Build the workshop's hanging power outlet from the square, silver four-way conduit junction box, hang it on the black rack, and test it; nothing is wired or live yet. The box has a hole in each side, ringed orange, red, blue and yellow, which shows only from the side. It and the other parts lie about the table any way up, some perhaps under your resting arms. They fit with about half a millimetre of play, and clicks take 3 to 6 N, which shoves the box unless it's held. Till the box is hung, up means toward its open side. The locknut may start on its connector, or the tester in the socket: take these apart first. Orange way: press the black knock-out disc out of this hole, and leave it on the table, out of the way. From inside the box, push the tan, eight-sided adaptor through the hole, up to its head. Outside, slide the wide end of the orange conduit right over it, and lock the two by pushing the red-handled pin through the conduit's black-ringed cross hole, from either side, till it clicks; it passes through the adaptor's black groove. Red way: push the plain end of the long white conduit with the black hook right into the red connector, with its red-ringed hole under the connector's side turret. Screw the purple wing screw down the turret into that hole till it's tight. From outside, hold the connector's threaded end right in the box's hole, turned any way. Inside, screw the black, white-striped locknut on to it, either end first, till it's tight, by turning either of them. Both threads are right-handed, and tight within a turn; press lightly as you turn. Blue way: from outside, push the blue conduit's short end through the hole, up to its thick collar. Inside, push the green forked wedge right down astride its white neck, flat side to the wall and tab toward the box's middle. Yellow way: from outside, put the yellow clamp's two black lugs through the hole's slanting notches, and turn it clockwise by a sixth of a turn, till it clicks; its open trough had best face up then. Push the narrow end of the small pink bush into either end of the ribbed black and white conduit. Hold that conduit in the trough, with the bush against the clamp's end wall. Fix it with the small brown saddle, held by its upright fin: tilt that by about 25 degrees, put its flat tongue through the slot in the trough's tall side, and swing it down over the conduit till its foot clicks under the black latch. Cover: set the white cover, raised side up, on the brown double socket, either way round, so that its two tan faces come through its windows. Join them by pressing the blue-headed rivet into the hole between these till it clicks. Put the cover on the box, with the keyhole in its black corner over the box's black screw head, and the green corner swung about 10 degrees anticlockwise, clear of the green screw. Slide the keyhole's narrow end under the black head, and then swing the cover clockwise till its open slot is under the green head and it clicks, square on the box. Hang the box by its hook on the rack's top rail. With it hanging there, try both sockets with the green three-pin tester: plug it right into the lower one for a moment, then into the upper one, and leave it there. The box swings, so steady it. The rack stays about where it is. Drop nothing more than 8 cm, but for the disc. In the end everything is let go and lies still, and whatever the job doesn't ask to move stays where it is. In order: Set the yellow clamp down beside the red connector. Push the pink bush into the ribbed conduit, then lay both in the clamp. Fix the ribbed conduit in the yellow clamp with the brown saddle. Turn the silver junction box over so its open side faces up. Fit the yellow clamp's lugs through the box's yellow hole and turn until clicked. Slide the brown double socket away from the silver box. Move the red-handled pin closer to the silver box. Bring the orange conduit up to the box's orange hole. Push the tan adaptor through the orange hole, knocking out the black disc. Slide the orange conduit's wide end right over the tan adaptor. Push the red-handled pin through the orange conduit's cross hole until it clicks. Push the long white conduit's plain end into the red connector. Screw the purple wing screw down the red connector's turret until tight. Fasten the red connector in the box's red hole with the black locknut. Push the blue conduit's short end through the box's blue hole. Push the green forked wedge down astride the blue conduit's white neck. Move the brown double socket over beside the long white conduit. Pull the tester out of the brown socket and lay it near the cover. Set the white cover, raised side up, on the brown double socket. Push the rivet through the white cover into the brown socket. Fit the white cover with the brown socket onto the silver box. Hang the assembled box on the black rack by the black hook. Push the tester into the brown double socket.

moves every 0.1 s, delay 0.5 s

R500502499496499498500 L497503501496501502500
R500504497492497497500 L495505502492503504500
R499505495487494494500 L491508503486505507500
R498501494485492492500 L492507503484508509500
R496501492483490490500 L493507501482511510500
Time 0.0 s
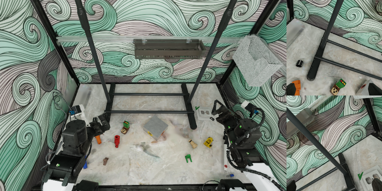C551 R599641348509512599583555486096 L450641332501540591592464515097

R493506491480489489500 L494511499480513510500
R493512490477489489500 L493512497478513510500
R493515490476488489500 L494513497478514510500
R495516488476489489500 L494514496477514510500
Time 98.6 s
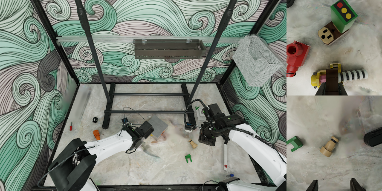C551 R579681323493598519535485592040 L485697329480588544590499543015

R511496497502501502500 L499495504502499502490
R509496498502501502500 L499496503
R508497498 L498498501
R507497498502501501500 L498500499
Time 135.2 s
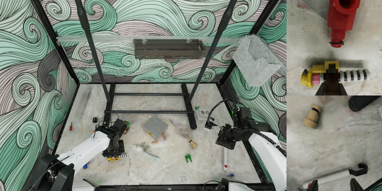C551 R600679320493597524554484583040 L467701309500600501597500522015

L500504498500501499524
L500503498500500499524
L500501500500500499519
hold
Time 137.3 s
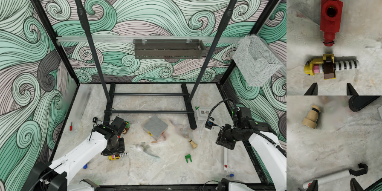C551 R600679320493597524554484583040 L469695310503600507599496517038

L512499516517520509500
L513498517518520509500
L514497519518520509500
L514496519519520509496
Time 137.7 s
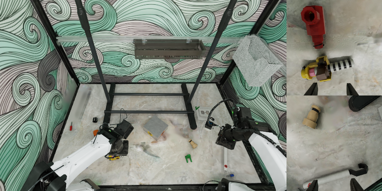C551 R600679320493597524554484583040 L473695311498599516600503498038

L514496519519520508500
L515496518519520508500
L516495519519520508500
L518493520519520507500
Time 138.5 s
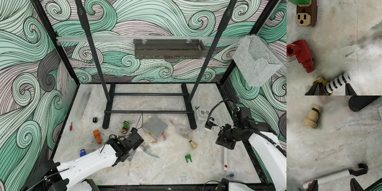C551 R600679320493597524554484583040 L480697315493590542588525461034

L521492519520521506500
L523491519520521506495
L524490519520521505495
L525489518520521505500
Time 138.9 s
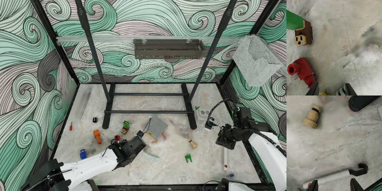C551 R600679320493597524554484583040 L483698318497583555576537447034

L525490517519521505500
L525489518520521505500
L526488518520521505500
L526488517520521504500
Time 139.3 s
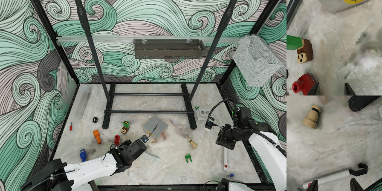C551 R600679320493597524554484583040 L487699321504575566560551438031

L527486517519522503500
L528485516519522503500
L528484517519522502500
L529484516520523502500
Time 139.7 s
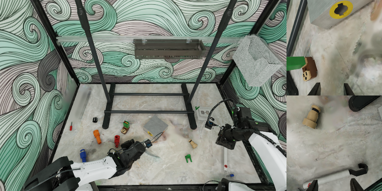C551 R600679320493597524554484583040 L491700325513566574541564435030

L528484515520523502500
L529483514520524501500
L529481513520524501500
L529480512520524501500
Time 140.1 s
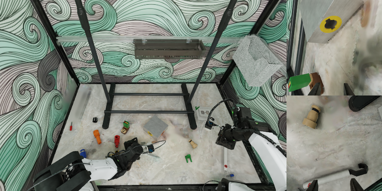C551 R600679320493597524554484583040 L495701327523558578521575437030

L528480510519523500500
L524481507516518499500
L522482506514516499500
L521482506514516499500
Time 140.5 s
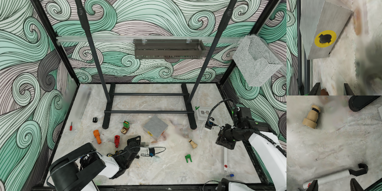C551 R600679320493597524554484583040 L499702331535551578502583445030

L519485507513516499500
L518486507511513498500
L519484507511512497500
L520483507512512497500
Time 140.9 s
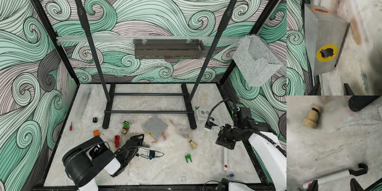C551 R600679320493597524554484583040 L504702333547544576487589456030

L517484507510509497500
L514485505508507496500
L512485504506505495500
L510486504505503495500
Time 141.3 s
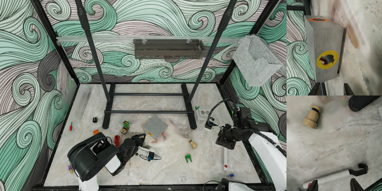C551 R600679320493597524554484583040 L506702334555542573478591464030

L509488505504502495500
L508488505504502495500
L507490504503501496500
L504493502502501497500
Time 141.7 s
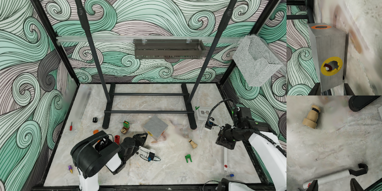C551 R600679320493597524554484583040 L508701335560539570475592471030

L502497501
hold
hold
hold
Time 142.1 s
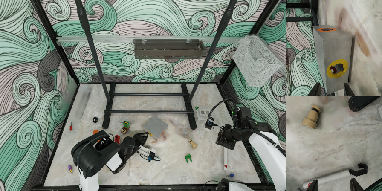C551 R600679320493597524554484583040 L510699336562535570476593474030

hold
L504503502
L509505504
L511506506
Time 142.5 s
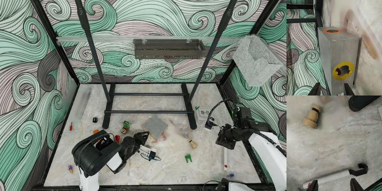C551 R600679320493597524554484583040 L511698336563533570478594475030

L510505506499500500500
L507503503
L504503500
L502504497
L501505496
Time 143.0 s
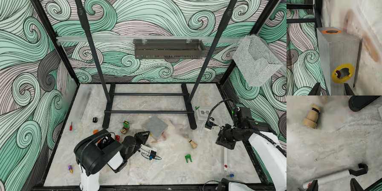C551 R600679320493597524554484583040 L512699337563533570478594475030

L501504496
L503505498
L505506501
L504505503
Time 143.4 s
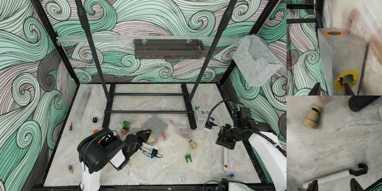C551 R600679320493597524554484583040 L514699340563532570478595476030

L504504505
L504504505
L504505504
L502504502
